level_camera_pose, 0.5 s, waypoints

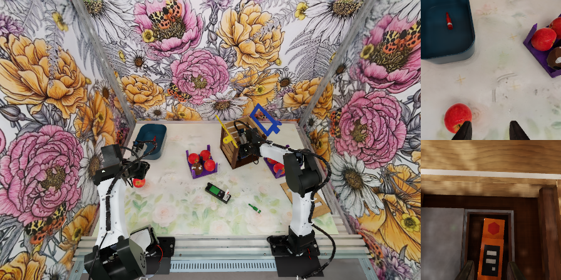R 194 838 632, -21 80 56, 92 -3 39, 32. L -283 677 415, 17 75 64, 97 -1 -25, 36. Camera 879, 1 77 64, 100 -1 0
R548710408479580556592497539032 L429669354517575564597499475036

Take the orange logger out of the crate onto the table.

R547715411477578558592497539032 L429669354517575564597500474036
